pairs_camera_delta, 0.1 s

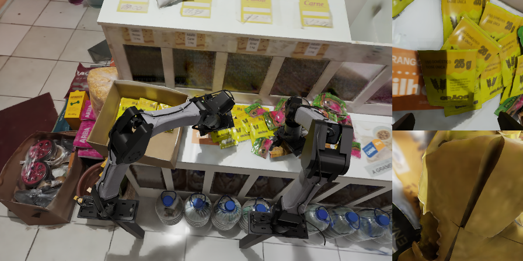R 398 71 1005, 26 54 80, 46 65 -60, 91. L 91 -18 980, 29 17 94, 93 -27 -24, 92. Camera 919, 2 -52 -85

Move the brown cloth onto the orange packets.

R: position x=-10 y=-1 z=-3 rotation rx=+0.7 ry=+2.6 rz=+5.5 grip=+1 | L: rotation rx=+0.0 ry=-0.1 rz=+0.0
